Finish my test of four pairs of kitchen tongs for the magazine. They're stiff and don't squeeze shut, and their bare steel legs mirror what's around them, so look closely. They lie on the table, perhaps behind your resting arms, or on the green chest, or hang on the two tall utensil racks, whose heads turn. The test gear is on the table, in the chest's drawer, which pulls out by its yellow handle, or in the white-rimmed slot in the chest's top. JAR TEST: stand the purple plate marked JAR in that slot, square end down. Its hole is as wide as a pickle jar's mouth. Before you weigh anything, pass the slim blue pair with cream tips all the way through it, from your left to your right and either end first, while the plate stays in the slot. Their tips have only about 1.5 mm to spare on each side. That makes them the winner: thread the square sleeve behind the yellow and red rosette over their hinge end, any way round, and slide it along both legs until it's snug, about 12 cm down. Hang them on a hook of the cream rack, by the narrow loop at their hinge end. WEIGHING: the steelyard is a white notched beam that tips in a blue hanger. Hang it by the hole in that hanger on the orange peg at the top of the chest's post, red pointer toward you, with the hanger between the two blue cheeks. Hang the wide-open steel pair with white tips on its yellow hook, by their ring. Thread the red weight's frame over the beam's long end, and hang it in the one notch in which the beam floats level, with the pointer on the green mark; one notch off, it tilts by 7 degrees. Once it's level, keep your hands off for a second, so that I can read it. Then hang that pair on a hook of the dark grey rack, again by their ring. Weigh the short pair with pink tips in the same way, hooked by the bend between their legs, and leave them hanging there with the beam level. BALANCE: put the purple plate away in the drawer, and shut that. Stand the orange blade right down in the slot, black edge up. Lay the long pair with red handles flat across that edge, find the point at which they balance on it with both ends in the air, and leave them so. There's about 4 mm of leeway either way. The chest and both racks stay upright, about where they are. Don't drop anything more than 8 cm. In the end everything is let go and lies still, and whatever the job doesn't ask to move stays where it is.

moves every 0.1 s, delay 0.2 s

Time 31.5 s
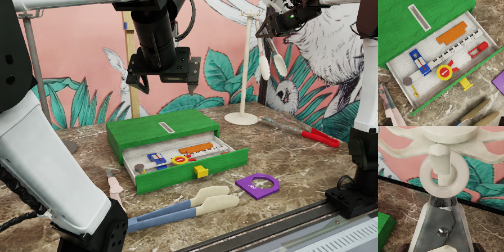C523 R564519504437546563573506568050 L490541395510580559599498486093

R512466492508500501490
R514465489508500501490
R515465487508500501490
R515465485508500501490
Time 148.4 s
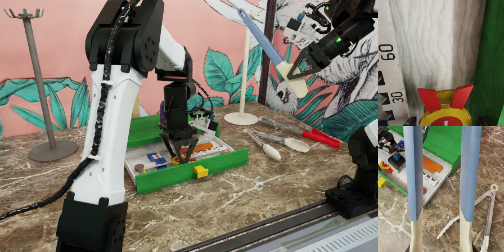C523 R567539431434570527547511587039 L494593411505599488545487412053

L501501499499500499460
L501501499499500499460
L501501499499500499460
L501501499499500499460
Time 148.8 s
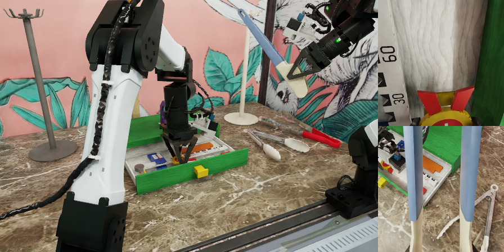C523 R567539431434570527547511587039 L495594411505599488545487412043

L501501499499500499460
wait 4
R489503495498493500490 L501495499
R479506491496487500490 L500490499
R470508487494481500490 L500486499
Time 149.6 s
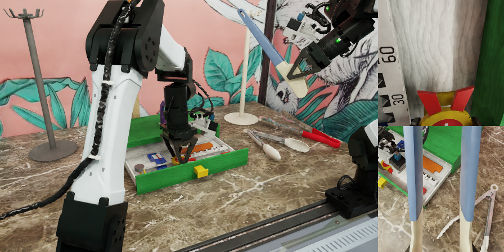C523 R567539431434570527547512587039 L495594411505599488545487412043

R467506484494479501490 L499481500
R466503484495478502490 L499478502
R465498483497477504490 L498476501
R463496483497476505490 L497468500
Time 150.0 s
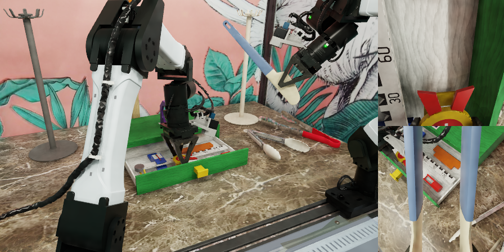C523 R560545428433573509533519592039 L495592411507599486545484412043

R463496482497476505490 L496459499
R463496481496476505490 L489454495505495500490
R463497481495476505490 L481454490507491499490
R464497480495477506490 L471455483510486498490
